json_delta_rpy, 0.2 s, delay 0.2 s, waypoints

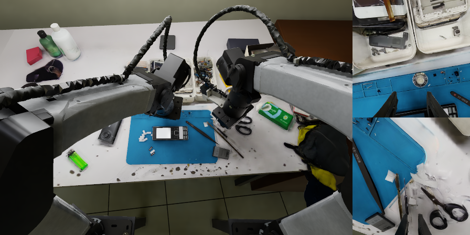R 305 -132 46, 2 2 -100, 65 -76 0, 15. L 347 53 46, 37 -3 -93, -14 -99 -2, 40. Camera 54 14 552, 47 1 -88, 2 -100 0

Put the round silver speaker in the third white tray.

{"right": {"position": {"x": -6.3, "y": -1.5, "z": -4.7}, "rotation": {"roll": -1.1, "pitch": 1.7, "yaw": 0.9}}, "left": {"position": {"x": 0.9, "y": -9.0, "z": -7.3}, "rotation": {"roll": -1.6, "pitch": -2.0, "yaw": 0.1}, "grip": 0.44}}
